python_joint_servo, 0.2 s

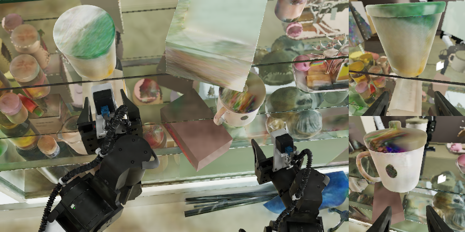R joints -10 13 19 -22 -21 -5, 228 -206 312, 94 21 -25, 22 -98 -1, 47. L joints -51 60 82 -43 -58 -16, 263 129 550, 97 14 -19, 14 -99 -2, 61. Camera -72 37 1278, 37 -4 -93, -10 -99 0
right.servo_j([-0.167, 0.220, 0.336, -0.390, -0.374, -0.095])
right.gripper.move(0.047)
left.servo_j([-0.886, 1.041, 1.436, -0.754, -1.007, -0.286])
left.gripper.move(0.061)

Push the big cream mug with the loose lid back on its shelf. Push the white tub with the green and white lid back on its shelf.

right.servo_j([-0.143, 0.163, 0.270, -0.281, -0.389, -0.070])
right.gripper.move(0.046)
left.servo_j([-0.915, 1.039, 1.415, -0.630, -1.077, -0.215])
left.gripper.move(0.060)
